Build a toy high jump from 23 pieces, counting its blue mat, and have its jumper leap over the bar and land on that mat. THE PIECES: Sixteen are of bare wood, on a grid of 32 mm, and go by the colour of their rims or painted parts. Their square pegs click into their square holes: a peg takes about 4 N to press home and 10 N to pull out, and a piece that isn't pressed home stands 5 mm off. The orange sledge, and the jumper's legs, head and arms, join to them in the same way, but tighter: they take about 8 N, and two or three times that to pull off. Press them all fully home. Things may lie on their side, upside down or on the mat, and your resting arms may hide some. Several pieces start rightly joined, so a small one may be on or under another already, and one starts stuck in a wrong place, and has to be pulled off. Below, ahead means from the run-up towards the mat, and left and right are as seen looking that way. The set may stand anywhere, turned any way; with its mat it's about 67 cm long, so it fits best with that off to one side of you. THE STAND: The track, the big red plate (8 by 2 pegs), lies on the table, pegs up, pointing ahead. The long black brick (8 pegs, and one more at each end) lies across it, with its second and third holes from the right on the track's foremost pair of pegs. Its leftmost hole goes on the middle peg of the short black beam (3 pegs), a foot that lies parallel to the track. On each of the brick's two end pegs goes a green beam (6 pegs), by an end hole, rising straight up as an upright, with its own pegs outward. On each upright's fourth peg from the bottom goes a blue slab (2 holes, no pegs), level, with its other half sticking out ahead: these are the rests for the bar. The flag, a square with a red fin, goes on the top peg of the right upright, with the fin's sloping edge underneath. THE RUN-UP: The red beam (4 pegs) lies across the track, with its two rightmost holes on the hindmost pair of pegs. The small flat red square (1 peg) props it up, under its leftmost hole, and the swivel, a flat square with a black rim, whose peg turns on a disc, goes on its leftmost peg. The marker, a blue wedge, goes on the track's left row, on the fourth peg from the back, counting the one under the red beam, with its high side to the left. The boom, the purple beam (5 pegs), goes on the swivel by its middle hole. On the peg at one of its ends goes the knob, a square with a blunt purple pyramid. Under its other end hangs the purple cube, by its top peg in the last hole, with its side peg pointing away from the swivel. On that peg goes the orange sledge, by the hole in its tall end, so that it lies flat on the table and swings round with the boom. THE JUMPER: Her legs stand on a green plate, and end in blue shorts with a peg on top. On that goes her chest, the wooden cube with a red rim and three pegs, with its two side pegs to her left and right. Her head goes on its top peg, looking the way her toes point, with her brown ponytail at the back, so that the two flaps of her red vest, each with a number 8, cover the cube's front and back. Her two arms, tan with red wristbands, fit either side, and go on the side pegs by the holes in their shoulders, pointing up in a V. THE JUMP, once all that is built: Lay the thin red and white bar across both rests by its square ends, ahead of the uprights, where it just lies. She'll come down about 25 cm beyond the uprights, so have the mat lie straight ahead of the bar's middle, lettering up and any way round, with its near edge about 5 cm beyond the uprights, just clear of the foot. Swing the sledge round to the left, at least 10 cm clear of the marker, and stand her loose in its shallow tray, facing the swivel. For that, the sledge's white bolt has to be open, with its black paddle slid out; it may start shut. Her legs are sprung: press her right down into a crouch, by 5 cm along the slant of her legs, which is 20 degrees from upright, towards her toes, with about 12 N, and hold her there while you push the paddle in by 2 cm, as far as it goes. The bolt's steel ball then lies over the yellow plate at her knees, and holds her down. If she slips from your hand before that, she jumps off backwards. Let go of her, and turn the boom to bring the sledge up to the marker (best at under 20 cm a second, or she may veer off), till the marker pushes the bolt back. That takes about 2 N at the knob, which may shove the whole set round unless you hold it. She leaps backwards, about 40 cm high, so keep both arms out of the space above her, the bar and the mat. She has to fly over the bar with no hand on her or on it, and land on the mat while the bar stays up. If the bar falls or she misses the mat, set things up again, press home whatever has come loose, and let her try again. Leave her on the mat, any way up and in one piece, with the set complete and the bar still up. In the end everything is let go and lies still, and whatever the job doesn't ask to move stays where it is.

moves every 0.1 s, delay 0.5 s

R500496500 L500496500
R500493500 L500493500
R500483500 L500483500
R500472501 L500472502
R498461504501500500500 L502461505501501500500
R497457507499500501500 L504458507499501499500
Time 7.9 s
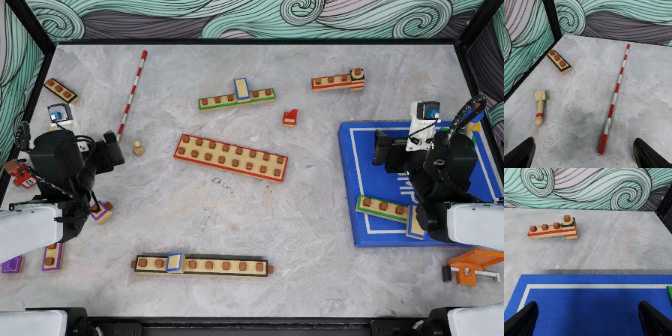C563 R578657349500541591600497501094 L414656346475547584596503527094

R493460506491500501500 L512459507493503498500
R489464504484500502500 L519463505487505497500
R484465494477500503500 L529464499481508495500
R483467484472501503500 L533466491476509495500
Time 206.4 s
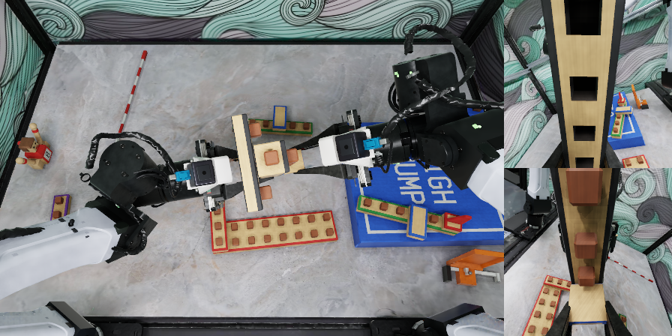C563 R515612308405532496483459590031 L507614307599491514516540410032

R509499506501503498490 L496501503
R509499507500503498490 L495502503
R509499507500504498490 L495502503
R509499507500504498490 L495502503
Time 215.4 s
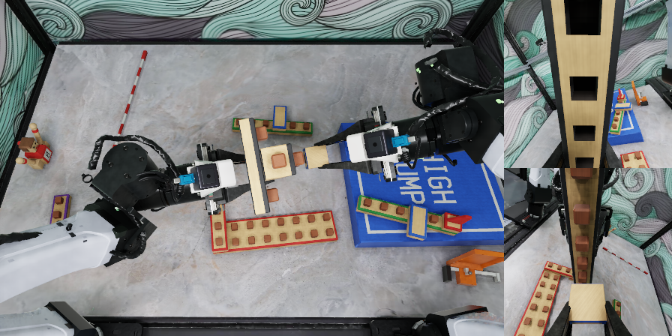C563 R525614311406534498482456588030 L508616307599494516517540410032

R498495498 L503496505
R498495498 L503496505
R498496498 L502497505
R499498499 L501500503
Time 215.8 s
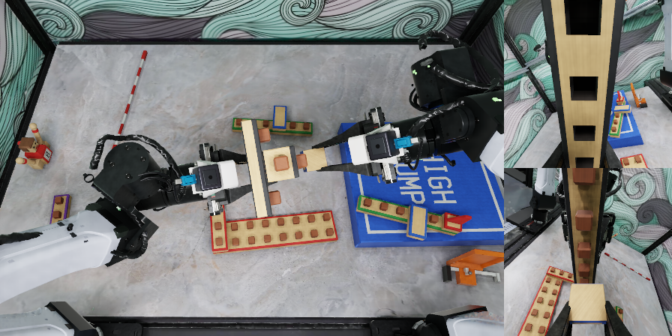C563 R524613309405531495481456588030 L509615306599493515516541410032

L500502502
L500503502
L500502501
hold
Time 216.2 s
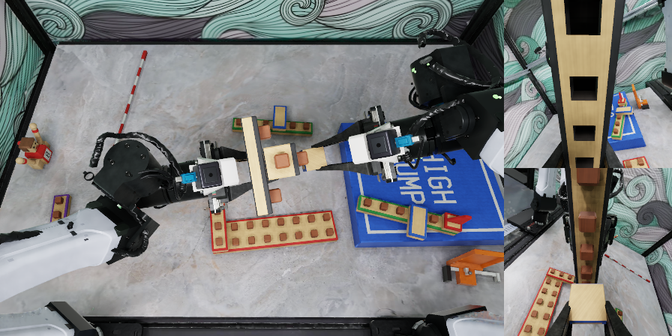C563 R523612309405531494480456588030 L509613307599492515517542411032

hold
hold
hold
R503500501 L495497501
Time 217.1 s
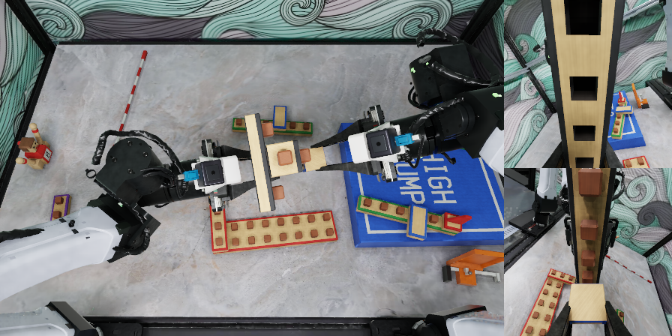C563 R523612309405531493480457588030 L509614307599493515516541410032

R501516501485504490490 L470501487496500502490
R499518501483505487490 L471506486494500502490
R497519500481505486490 L469510484492500503490
R497517500484504488490 L474512486492500502490
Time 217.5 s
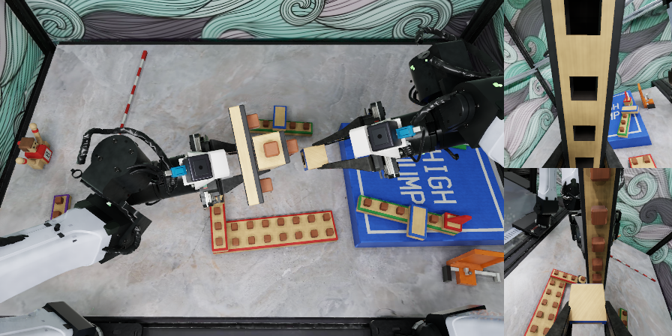C563 R524611309406532491479463590030 L504610309598491519521543412032

R498519501483506486490 L472509482494499502490
R498521501481507484490 L471513480493499502490
R496523501479508482490 L465517478492497502490
R495525502477509481490 L467517476492497502490
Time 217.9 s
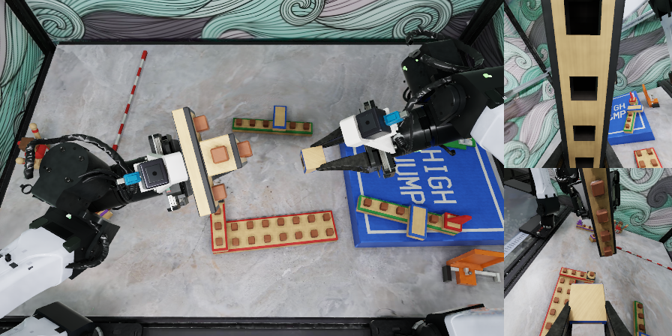C563 R523614310408537489480478595030 L493605306597489523526545415032

R497526501477510479490 L477520479491500502490
R497526502477511479490 L485522484489501502490
R498525501478511478490 L494522490489503502490
R498526500478512478490 L498521495489503501490
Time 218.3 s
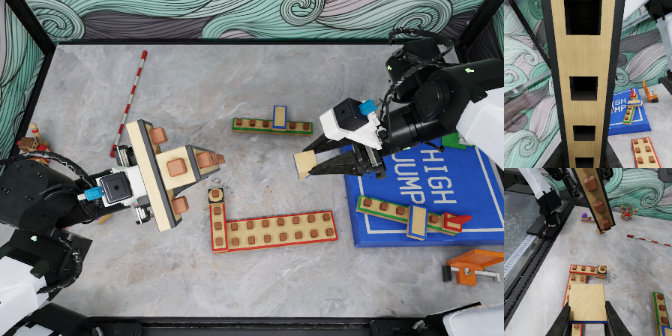C563 R521618310412544485482496598030 L482604302595489529530546417032

R499526500479512477490 L500518497490503501490
R499526500480513477490 L499515498492502500490
R500526501482514476490 L499514499492501500490
R500526500482514476490 L499513499493501500490
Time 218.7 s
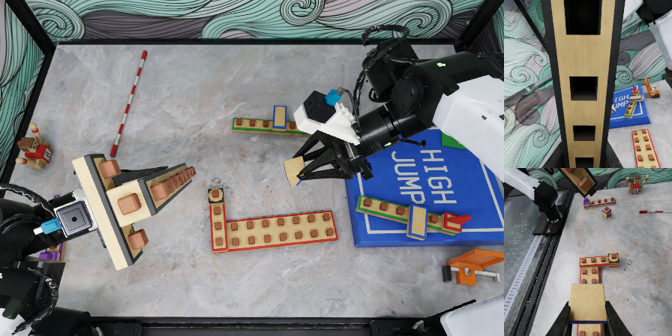C563 R518624310418554480490520597030 L474603296594489533534549420032

R500526500483515476490 L500511499494501500490
R501526500484515475490 L500506499497501500490
R502526500485516475490 L500502499
R502525501486516475490
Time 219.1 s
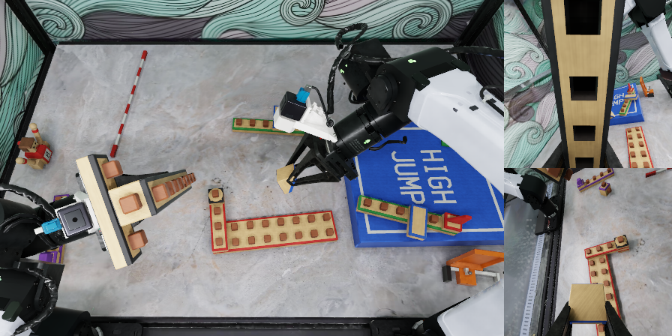C563 R515630310427564475504541591030 L474605296594491532532546417032

R502525501488516474490
R502525501489517474490
R503525500490517474490
R504525500490518473490
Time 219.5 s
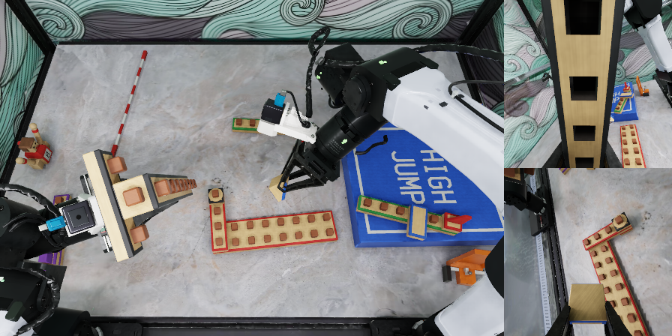C563 R513636309438573471524553581030 L474608296595493531531541415032

R504525501492518473490
R504525501493519473490
R505524500495519473490
R506523501496519473490
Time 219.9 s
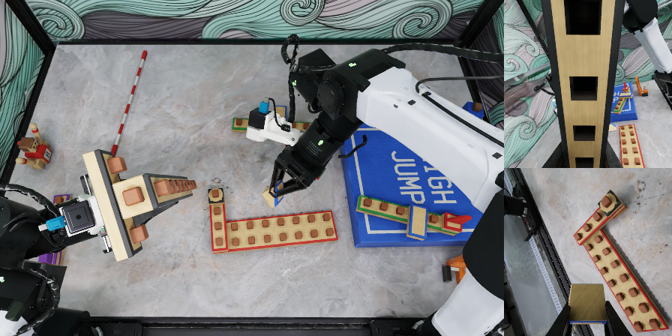C563 R510641308450581468546556569030 L474608295595493531531541414032

R506523502498520473490
R506523502499520472490
R507523502500520472490
R507522502502520472490
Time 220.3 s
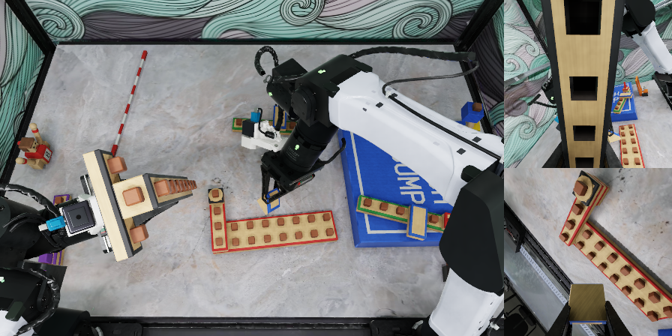C563 R508647307463587467568549554030 L474608295595493531531541414032

R508522502503520473490
R509520503504520474490
R510516504504515480490
R511514505505511484490
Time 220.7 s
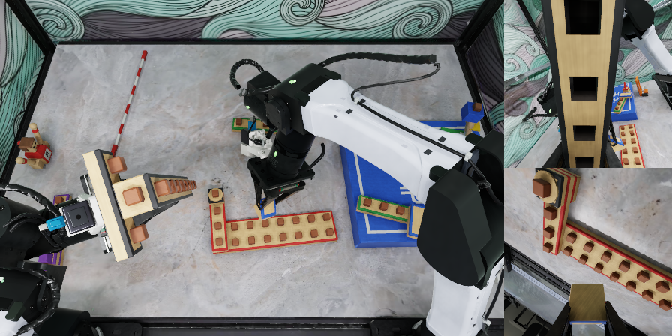C563 R506653306478592468585534539030 L474608295595493531531541414032

R511513505504508487490
R510514505504506488490
R509516504504505489490
R509515505504503490490
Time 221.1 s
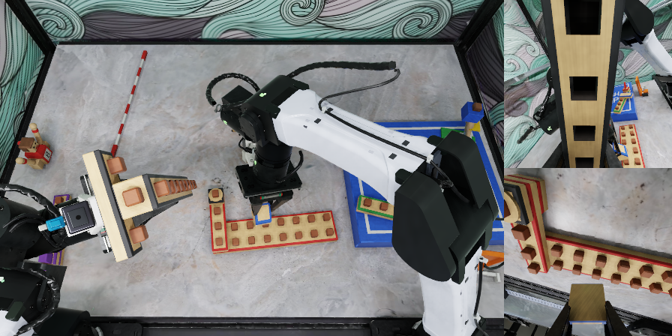C563 R505658305492595470596516523030 L474608295595493531531541414032

R508515506504502492490
R509513506504501494490
R509512506504500494490
R509510505503500494490
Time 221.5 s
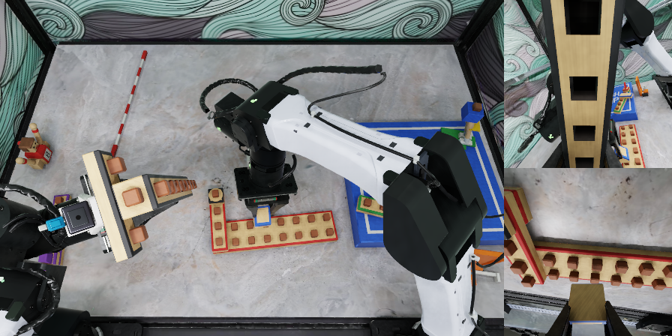C563 R505661305497596471599507515030 L474608295595493531531541415032

R510509504503499494490
R510509504503499494490
R510509504503499494490
R509509503502499495490
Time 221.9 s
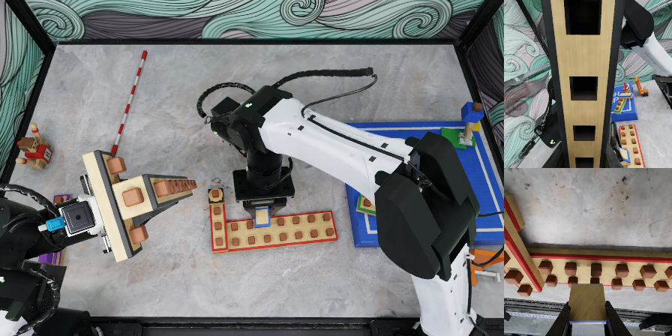C563 R505662305499596472599504512030 L474608295595493531531541415032

R507507501501500496490
R504504501
hold
hold
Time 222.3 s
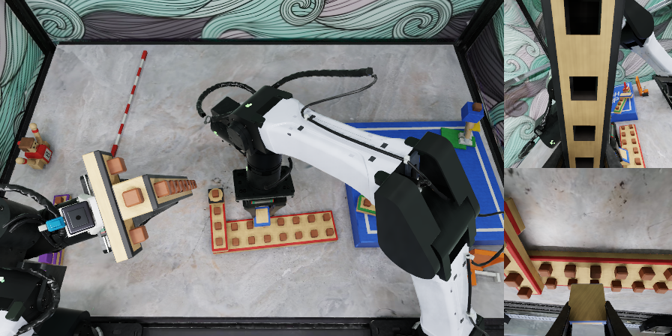C563 R505663306500596474599503512030 L474608295595493531531542415032

hold
hold
R499502499
R499505499
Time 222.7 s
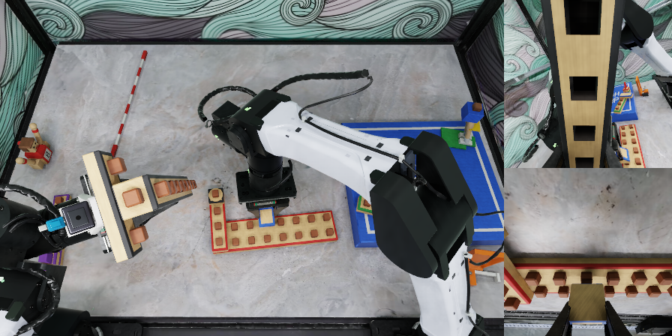C563 R507665306504597475599499513030 L474608295595493531531542415032

R499506499
R499506499
R499505499
R499504500
R499504500
R498503500
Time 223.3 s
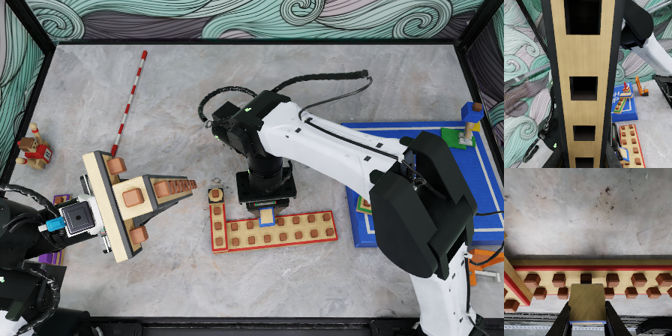C563 R507666306505597475599498512030 L474608295595493531531542415032

R499502499
hold
hold
hold
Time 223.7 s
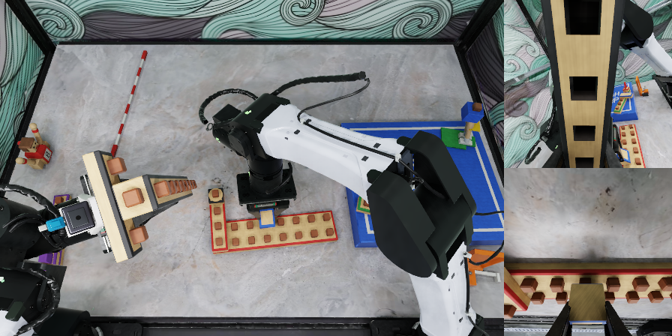C563 R507667306505597475599498512030 L474608295595493531531542415032

hold
R499500498
R499500498
R499500498
R499500498
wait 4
R499500499
hold
hold
hold
R500498502
R500498502
R500498502
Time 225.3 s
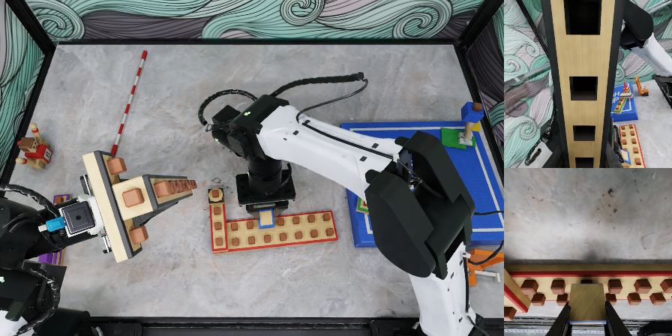C563 R507668306505597475599498512030 L474608295595493531531542415031

R500498502
R500498502
R500498501
R500498501
R500498501
R500498501
R500498501
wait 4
R500501501
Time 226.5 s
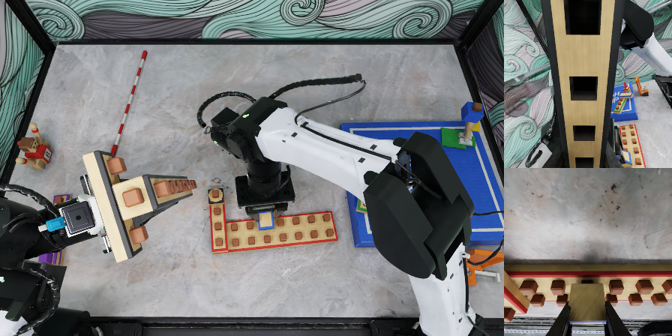C563 R507668305505597475599498513030 L474608295595493531531542415031

R500503501
R501505501500501501490
R501507502499502501490
R501510502
R501514502
R502517502500501499490
R502520503
R502519503
R502518503501501499490
R502521504502501498490
